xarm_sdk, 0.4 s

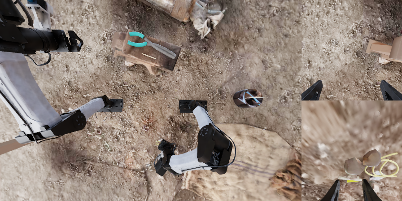R -278 -109 6, 2 -4 -100, 44 90 -3, 39. L 272 350 304, 45 1 -89, 2 -100 0, 94. Camera 47 7 718, -3 0 -100, 2 -100 0
right.set_servo_cartesian([-277.8, -108.6, 5.5, -178.3, 1.9, 153.7])
right.set_gripper_position(348)
left.set_servo_cartesian([271.7, 349.7, 304.3, 180.0, -27.0, 0.9])
left.set_gripper_position(848)

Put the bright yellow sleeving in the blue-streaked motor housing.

right.set_servo_cartesian([-280.0, -107.1, 5.6, -178.3, 1.5, 153.7])
right.set_gripper_position(352)
left.set_servo_cartesian([271.6, 349.7, 304.4, 180.0, -27.0, 0.9])
left.set_gripper_position(850)
